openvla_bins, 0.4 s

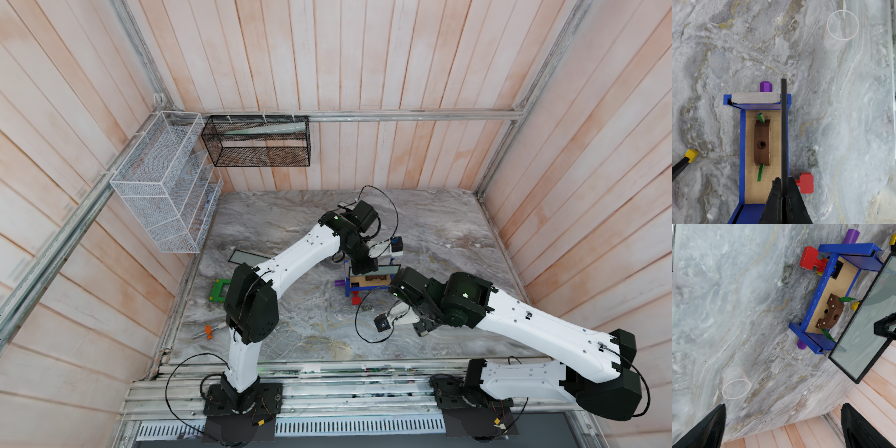R 189 201 715, -6 22 97, -39 -90 17, 80. L 112 127 817, 51 53 68, 6 76 -64, 4. Camera 880, 0 -63 -78

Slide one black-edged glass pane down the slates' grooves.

128 128 128 128 128 128 223 128 135 134 128 128 127 0
